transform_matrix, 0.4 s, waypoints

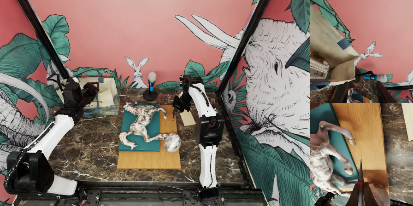R 417 -179 166, -4 38 -92, -26 -90 -36, 8. L 478 260 308, 95 -15 -26, 14 -57 81, 43. Camera -123 -61 900, 64 0 -77, 1 -100 1
right matrix: 0.965 -0.260 -0.042 0.417 -0.225 -0.897 0.381 -0.179 -0.137 -0.358 -0.924 0.166; gripper: 0.008
left matrix: 0.271 0.136 0.953 0.478 0.805 -0.575 -0.147 0.260 0.528 0.807 -0.265 0.308; gripper: 0.043

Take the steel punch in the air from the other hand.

right matrix: 0.884 -0.456 -0.100 0.376 -0.341 -0.777 0.530 -0.134 -0.319 -0.434 -0.842 0.204; gripper: 0.000
left matrix: 0.273 -0.146 0.951 0.449 0.672 -0.679 -0.297 0.222 0.689 0.720 -0.087 0.312; gripper: 0.044
